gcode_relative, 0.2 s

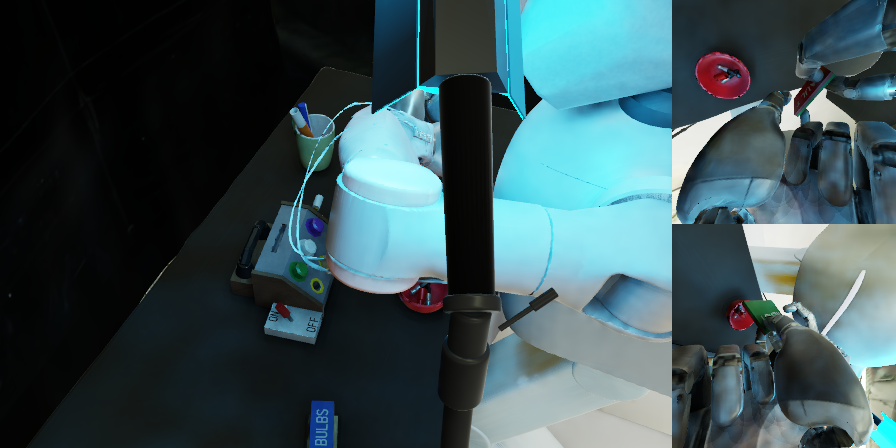R 292 -127 210, -66 19 -72, -64 -66 40, 5, tips -36 -94 191, -33 -103 190, -20 -80 96, 0 -81 91, 19 -87 80. L 259 -100 201, 4 -50 -86, -83 -51 25, 29, tips -43 81 197, -40 119 197, -19 77 100, 2 78 95, 21 84 84. Camera 150 739 984, 25 -63 -73, -93 -36 0

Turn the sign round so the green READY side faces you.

T1 G91 G1 X0.0 Y0.0 Z0.0 A0.0 B0.0 C0.0 S0.0
T2 G91 G1 X-3.5 Y12.0 Z14.5 A0.0 B0.0 C0.0 S31.5
